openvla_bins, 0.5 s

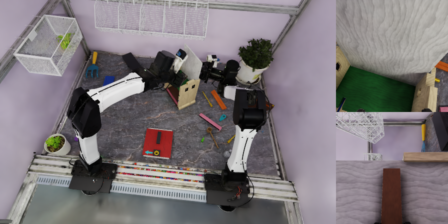R 131 -226 919, -92 -36 17, -3 50 87, 18. L 61 -175 853, 59 -21 78, 71 59 -38, 47. Camera 888, 2 -50 -87

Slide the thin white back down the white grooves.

128 133 137 128 128 128 0 128 128 128 128 128 128 135
